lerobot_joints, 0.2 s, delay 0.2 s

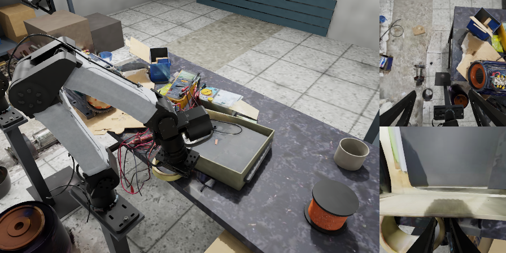R joints -31 73 32 -36 -9 -38, 201 -394 16, 26 2 -97, 12 -99 1, 28. L joints 12 78 97 -83 7 11, 279 341 293, 45 -2 -89, -1 -100 2, 95. Camera -205 -760 635, 59 50 -64, 64 -76 0
{"right_j1.pos": -31.4, "right_j2.pos": 73.1, "right_j3.pos": 31.6, "right_j4.pos": -36.1, "right_j5.pos": -8.5, "right_j6.pos": -38.3, "right_grip.pos": 30, "left_j1.pos": 12.2, "left_j2.pos": 77.6, "left_j3.pos": 96.6, "left_j4.pos": -83.2, "left_j5.pos": 6.7, "left_j6.pos": 11.2, "left_grip.pos": 100}

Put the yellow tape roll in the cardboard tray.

{"right_j1.pos": -31.7, "right_j2.pos": 72.9, "right_j3.pos": 31.2, "right_j4.pos": -36.4, "right_j5.pos": -9.1, "right_j6.pos": -39.0, "right_grip.pos": 7, "left_j1.pos": 12.2, "left_j2.pos": 77.6, "left_j3.pos": 96.6, "left_j4.pos": -83.2, "left_j5.pos": 6.7, "left_j6.pos": 11.2, "left_grip.pos": 100}
